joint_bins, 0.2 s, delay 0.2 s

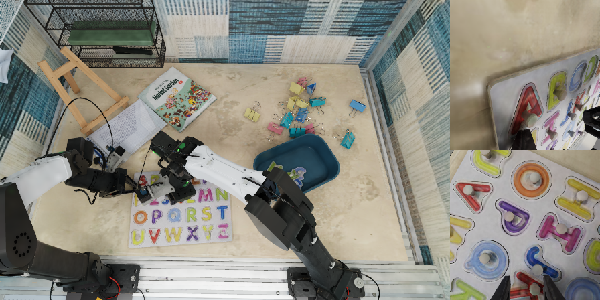R joints 54 132 106 -55 -28 -66, 217 131 38, -31 39 -86, 84 54 -6, 28. L joints 11 97 47 -45 39 9, 249 244 18, 3 -64 -77, 6 -76 64, 0. Camera 47 -41 791, 40 2 -92, 2 -100 -1

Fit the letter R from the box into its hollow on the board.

129 128 129 126 128 127 78 128 128 128 128 128 128 0
